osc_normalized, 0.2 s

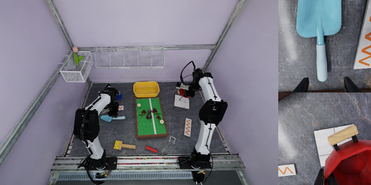R 450 -317 147, 14 22 -97, 90 -44 3, 4. L 330 240 74, 3 -7 -100, 100 3 3, 52. Camera -118 54 877, 64 0 -77, -1 -100 -1

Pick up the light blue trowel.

[0.000, 0.000, 0.000, 0.000, 0.000, 0.000, 1.00, 0.002, 0.000, 0.002, -0.002, 0.005, 0.000, -0.12]
